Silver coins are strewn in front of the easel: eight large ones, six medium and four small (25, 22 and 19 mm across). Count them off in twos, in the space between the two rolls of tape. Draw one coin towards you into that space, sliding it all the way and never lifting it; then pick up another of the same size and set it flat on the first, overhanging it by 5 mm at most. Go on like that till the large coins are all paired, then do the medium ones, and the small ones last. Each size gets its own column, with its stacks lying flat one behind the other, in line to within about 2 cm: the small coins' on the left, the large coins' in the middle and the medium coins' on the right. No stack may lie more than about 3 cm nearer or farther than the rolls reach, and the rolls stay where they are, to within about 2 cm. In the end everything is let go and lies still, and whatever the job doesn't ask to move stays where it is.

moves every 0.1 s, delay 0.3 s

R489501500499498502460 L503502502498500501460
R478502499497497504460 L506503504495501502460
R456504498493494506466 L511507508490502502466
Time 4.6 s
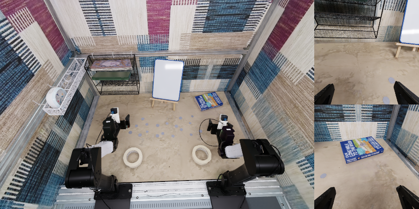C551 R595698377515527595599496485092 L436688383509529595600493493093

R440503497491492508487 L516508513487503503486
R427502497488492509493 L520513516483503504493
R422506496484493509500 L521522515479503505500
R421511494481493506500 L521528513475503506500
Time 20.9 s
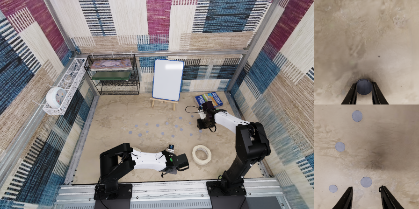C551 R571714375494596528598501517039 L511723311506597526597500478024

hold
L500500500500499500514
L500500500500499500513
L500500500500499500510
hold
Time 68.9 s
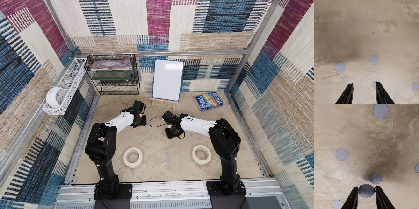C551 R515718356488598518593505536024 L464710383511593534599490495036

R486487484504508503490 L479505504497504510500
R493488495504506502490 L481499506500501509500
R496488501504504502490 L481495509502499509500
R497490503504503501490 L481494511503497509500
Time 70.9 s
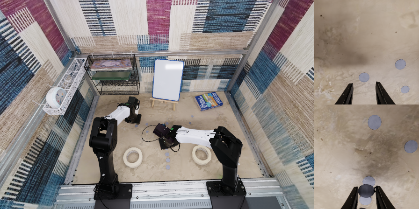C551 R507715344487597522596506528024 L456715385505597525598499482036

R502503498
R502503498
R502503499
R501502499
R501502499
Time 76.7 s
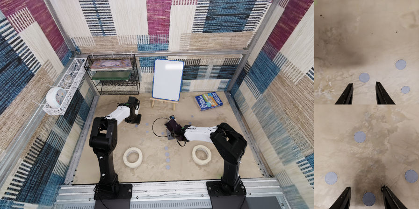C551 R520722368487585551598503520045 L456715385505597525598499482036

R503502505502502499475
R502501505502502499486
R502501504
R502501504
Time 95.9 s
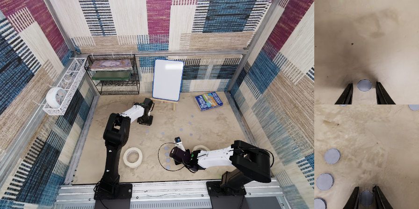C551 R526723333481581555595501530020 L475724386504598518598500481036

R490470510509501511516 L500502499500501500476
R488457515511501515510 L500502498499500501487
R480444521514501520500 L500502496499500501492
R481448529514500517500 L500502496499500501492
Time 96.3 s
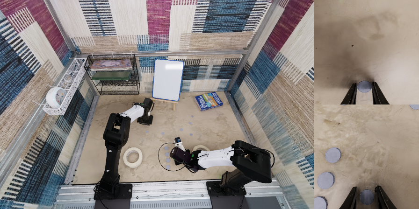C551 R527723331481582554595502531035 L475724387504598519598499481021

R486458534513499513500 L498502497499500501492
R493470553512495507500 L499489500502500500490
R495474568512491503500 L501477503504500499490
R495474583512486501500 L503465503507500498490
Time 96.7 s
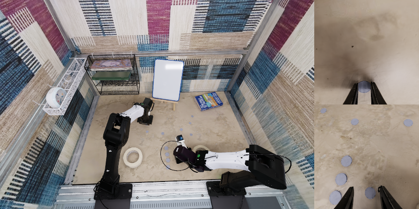C551 R525713335471575559594510533036 L475724387504598519598499481021

R491473591513481499500 L505454504510500497490
R488470596513478500500 L509451500511500496490
R488470597514476499500 L515449497512500496490
R489472588513476499500 L529457483510500496490
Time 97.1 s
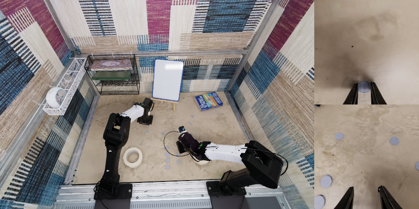C551 R531714353472578556592506538036 L475723387504598519598499481021

R492475577511478499500 L539466471508500496490
R494482557509482498500 L549472458507499496490
R495488542507487499500 L553473453507498495490
R495492526506491499500 L554472453507496495490
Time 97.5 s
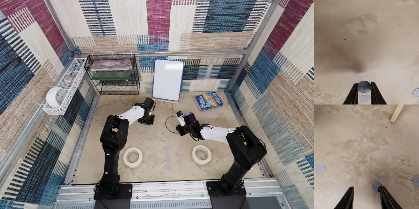C551 R532711379464576553584502554036 L482717380508597522598497478021

R496493520506495500500 L553470455508495494490
R497489519507498501500 L552471456507494494490
R497485522508500502500 L551473454506494494490
R498483523509501502500 L551473454505493495490
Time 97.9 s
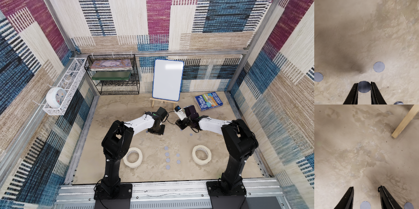C551 R531713384460579547577501563036 L501717361511597520596495474021

R498483524509501502500 L550474452504493495490
R498482524509501502500 L544475457504493496490
R498482524509501503500 L540476464504493496490
R498484522508502503500 L527488477503493499490
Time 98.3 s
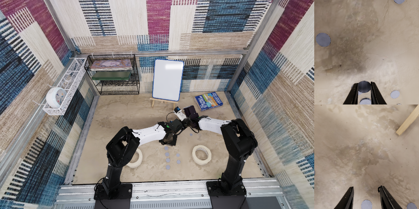C551 R531714384460579546576501565036 L518716342514597519596492472021

R498489515507501502500 L515500486502493503490
R498493509505501501500 L504502497502494504490
R499496505 L499498503503495503490
R500498503 L499491506504496501490
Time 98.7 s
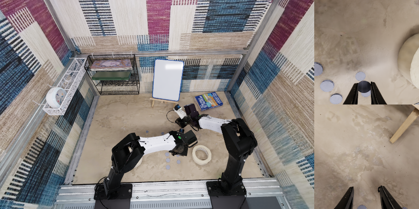C551 R530711388459576550577499564036 L530715329515597518596490474021

L501488507505497500490
L501487507505498500490
L501487507505498500490
L502486507505498500490
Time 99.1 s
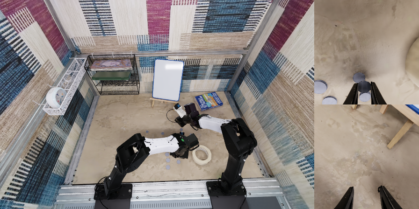C551 R530709390458574553577498564036 L529719328511598516597493477021

L502485507505498500490
L502485507505498500490
L502484507505499499490
L502486506505499499490
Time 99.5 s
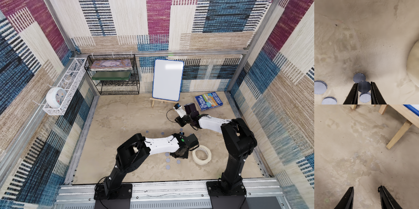C551 R530709390458574553577498564036 L529720328511598516597493477021

L501489503504499499490
L501490502
L502490502
L502491502
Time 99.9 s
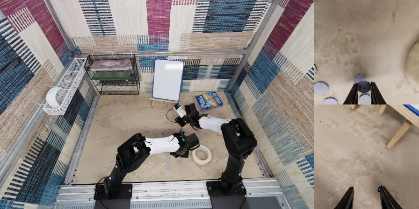C551 R530709390458574553577498564036 L529719330510598520597495478021

L502492501
L502495501
hold
hold
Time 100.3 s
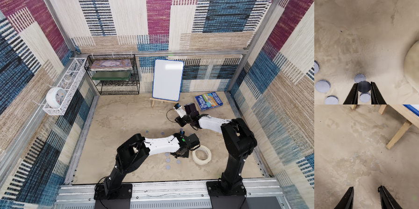C551 R530709390458574553577498564036 L530717330510597521597494478021

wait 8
L496510499498501503490
L493519499497501505490
L492523498497501506490
L493526497496501507490
L493525496496501506490
L494521497497501505490
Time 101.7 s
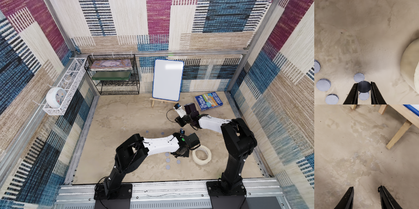C551 R530709390458574553577498564036 L530717330510597521597494478021

L495515498498501504490
L496514498498501503490
L496514498498501503490
L496513498498501503490
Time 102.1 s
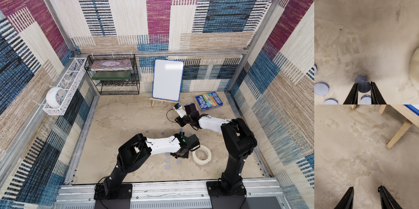C551 R530710390458574553577498564036 L529720329508598520598497478021

L495514498498501504490
L495514498498501504490
L496512498498501503490
L497507499
L499502499
hold
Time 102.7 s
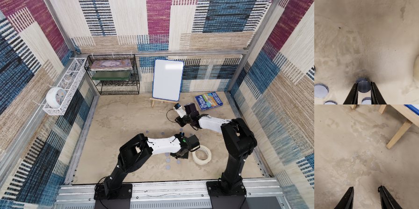C551 R530710390458574553577498564036 L528723329505598519598499478021

hold
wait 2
L499501499500500500514
L499500500500500500513
L499500500500500500510
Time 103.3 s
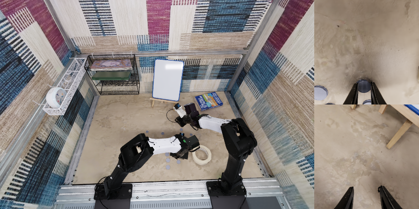C551 R530710390458574553577498564036 L528723329505598518597499478021

hold
hold
hold
L503489502501500497500
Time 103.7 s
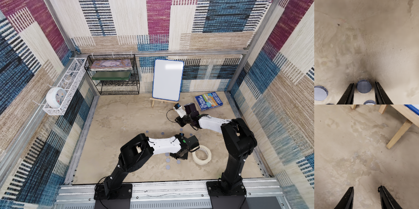C551 R530710390458574553577498564036 L528723329505598518597499478033

L505478503502499495500
L505468505504499492500
L506459507506498489500
L500461510506497490500
L493469512506495491500
L475481519508491494500
L460489524510488495500
R492501496499500500509 L448488532514484495500
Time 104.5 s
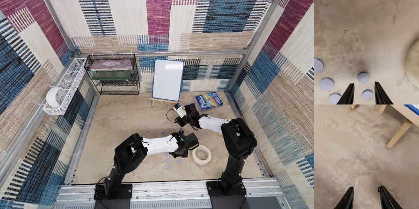C551 R530710390458574553577498564036 L527715331512597522597493479033

R485501493499500501509 L445484540517481493500
R470501486499500501505 L444482544519479493500
R456501480498500502500 L443483545520479494500
R444502474 L442484544521479495500
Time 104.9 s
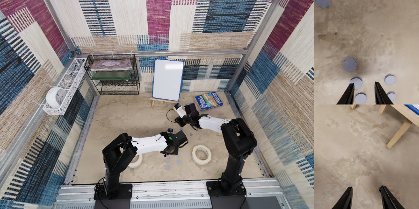C551 R530710390459574553577498563045 L509716336508596528599494491033

R440501474498502503500 L441485544521480497500
R445501480498504502500 L447484541520482498500
R452501484498505502500 L454483539519485499500
R468507490498506500500 L468486530516489500500
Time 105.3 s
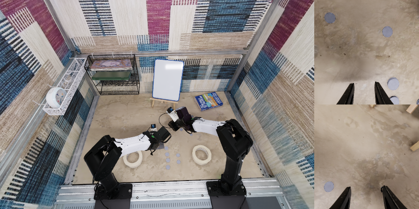C551 R513712380456576548574500567045 L487715346502591542599492513033

R480514493497505498500 L477489524513493501500
R491513497497505498500 L489491516509496501500
R496508501498504499500 L496493512507498501500
R498503502499503499500 L499492509506499500500
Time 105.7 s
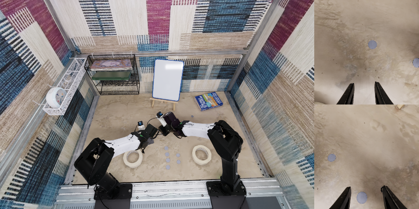C551 R500715374457577547575502566045 L473715354495586552596491526033

R497502503 L500493508505499500500
R496504502 L499493507505499500500
R497506501500501499500 L499493507504499500500
R497506501 L499493506504499501500
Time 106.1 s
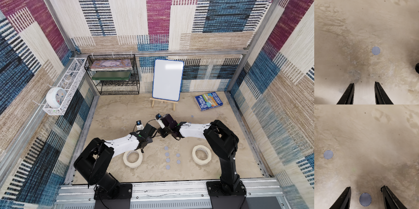C551 R500718373460579546576502565045 L473715355494584553596490526033

R497506501499501499500 L499493506504499501500
R496506500 L500494506504499500500
R496506500 L501494505503499500500
R496504501500501500475 L501495503
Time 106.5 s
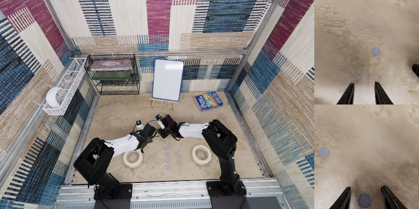C551 R501721373462581545577501564045 L472715356494584554596490526033

R496502501500500500475 L501496502
R495501501500500501486 L502497501
R496501501 L502497501
R496501501 L502497501
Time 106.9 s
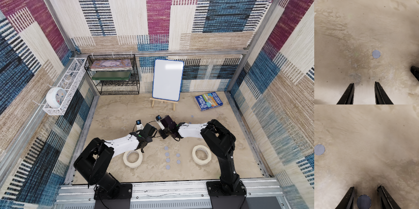C551 R501723373462582544577501564021 L472714357493583556596491527033

R496501501 L501497502
R496501501 L501498501
R496501500 L501498501
R497501500
R498501499
R498501499
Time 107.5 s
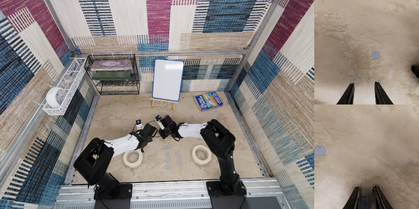C551 R500723373462581544577501564021 L472713357493582556596490527033

R499501498
hold
hold
hold
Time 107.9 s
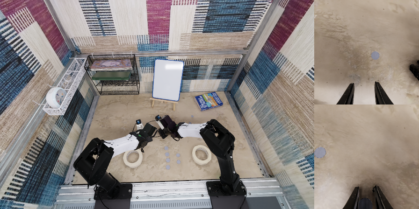C551 R500723373462581544577501564021 L472713357493582556596490527033

hold
R503498497
R505495494501500500500
R510495487
R516496480
R524497471
R529497467
R534497464
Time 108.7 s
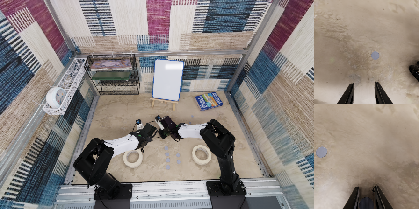C551 R501723371461580545577501564021 L472713357493582556596490527033

R536498462
R537498461
R536498461
R534499465500501499500
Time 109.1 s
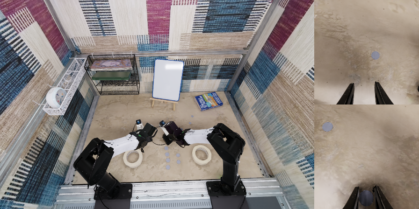C551 R509723360461581544576502565021 L472713357493582556596490527033

R531501469499501498500
R525503477
R521504481
R517503486
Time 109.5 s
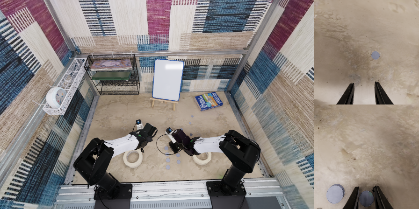C551 R519723348460581544576502565021 L472713357493582556596490527033

R516502488
R514502492499502498500
R513502493499502498500
R511502495499501497500
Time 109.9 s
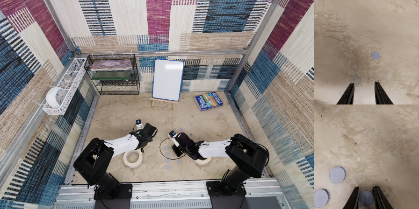C551 R521723344460580544576502565021 L472713357493582556596490527033

R511502495499501497500
R511502495499501497500
R511502495499501497500
R510502496
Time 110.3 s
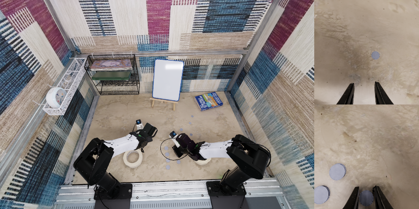C551 R522723343460580544576503565021 L472713357493582556596490527033

R507502498
R504502499
R503502500
R503502500
